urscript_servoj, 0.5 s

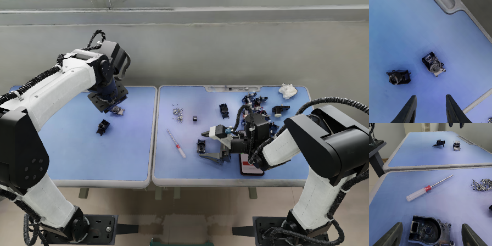R joints 20 115 27 52 -59 -31, 262 -62 19, 10 95 -30, 99 -11 -1, 73. L joints -15 108 85 -60 -13 -59, 376 247 91, 18 18 -97, 70 -71 0, 37. Camera 2 -1 703, 45 1 -89, 1 -100 0
servoj([0.3457, 2.0040, 0.4692, 0.9160, -1.0325, -0.5404]) # right
rq_move(56) # right
servoj([-0.2614, 1.8843, 1.4827, -1.0456, -0.2205, -1.0268]) # left
rq_move(156) # left

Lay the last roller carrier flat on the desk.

servoj([0.3259, 1.8139, 0.7365, 0.1626, -0.9431, -0.8570]) # right
rq_move(95) # right
rq_move(154) # left
